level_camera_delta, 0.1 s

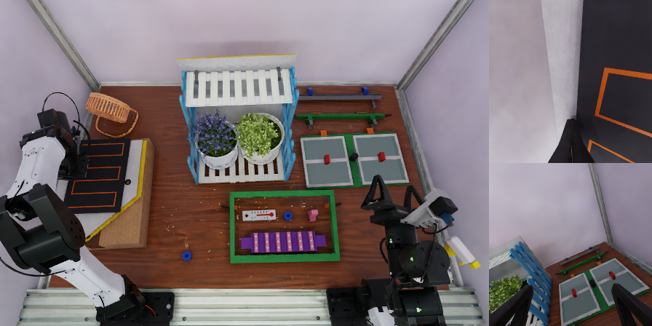R 330 613 231, 11 1 99, 91 40 -11, 93. L -523 784 326, -45 89 -2, 89 45 4, 0. Camera 875, -1 91 42, 100 1 0

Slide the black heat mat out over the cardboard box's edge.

R500500500 L536499501501497500500
